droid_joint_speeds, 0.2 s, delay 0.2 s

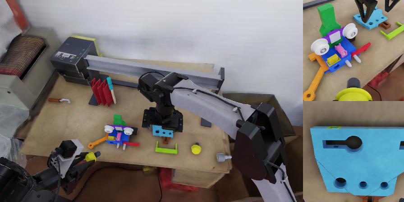R joints 53 135 119 -72 0 50, 275 -21 45, 1 4 -100, 5 -100 -4, 91. L joints -102 50 24 -29 -53 -50, 99 179 117, 72 -49 -48, -56 -83 1, 29. Camera -49 -39 673, 57 10 -81, 17 -99 0

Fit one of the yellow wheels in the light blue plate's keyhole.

[0.01, 0.00, 0.01, -0.01, 0.00, 0.01, 0.00, -0.03, 0.03, 0.01, -0.05, -0.03, -0.04, 0.83]
